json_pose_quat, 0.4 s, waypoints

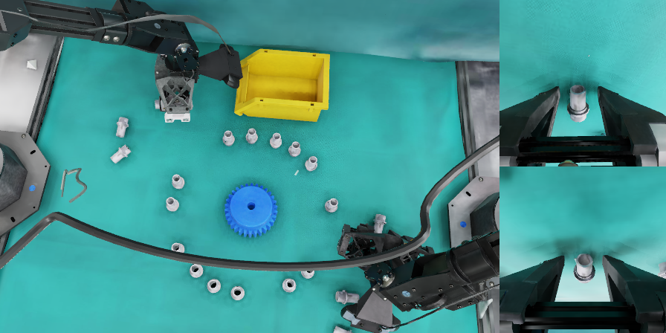R -19 -247 12, 58 -10 -81, 17 99 0, 38. L 207 173 13, -5 19 -98, -97 -25 0, 38. Camera -214 -18 801, 36 2 -93, 10 -100 1
{"right": {"position": [-0.019, -0.247, 0.012], "rotation": [0.306, 0.081, 0.948, -0.027], "gripper": 0.038}, "left": {"position": [0.207, 0.173, 0.013], "rotation": [0.061, -0.787, 0.609, 0.082], "gripper": 0.038}}

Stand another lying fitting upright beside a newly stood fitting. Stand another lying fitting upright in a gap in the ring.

{"right": {"rotation": [0.303, 0.084, 0.949, -0.029], "gripper": 0.003}, "left": {"gripper": 0.003}}
